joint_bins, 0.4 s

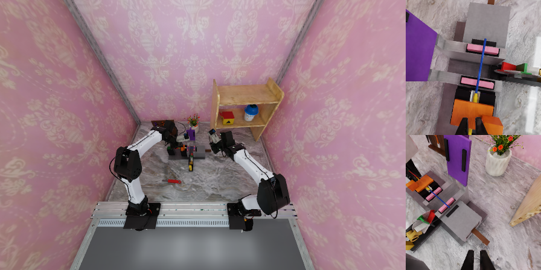R joints 22 80 60 -20 -15 -12, 362 -113 200, 58 51 -64, 66 -75 -1, 8. L joints -19 110 90 -50 24 56, 393 102 131, 16 -49 -86, -98 -21 -6, 9. Camera -111 -54 898, 62 0 -79, 0 -100 0

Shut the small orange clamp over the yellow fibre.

128 128 128 128 128 128 19 129 128 128 132 126 128 25
